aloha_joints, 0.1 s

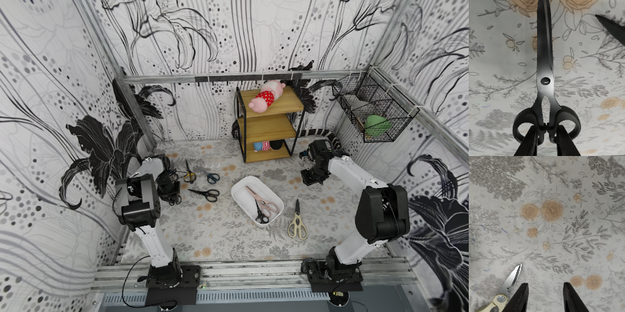R joints 4 95 71 -53 1 -11, 349 -282 117, 25 -1 -97, 26 -96 8, 37. L joints 10 110 77 -68 5 2, 298 348 63, -16 -10 -98, 15 -99 8, 17. Camera -128 55 874, 65 0 -76, -2 -100 -3
[0.178, 1.918, 1.339, -1.179, 0.090, 0.040, 0.19, 0.077, 1.658, 1.246, -0.916, 0.025, -0.193, 0.41]

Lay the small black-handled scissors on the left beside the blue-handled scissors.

[0.259, 1.982, 1.386, -1.179, 0.058, 0.186, 0.00, 0.077, 1.658, 1.246, -0.916, 0.025, -0.193, 0.40]
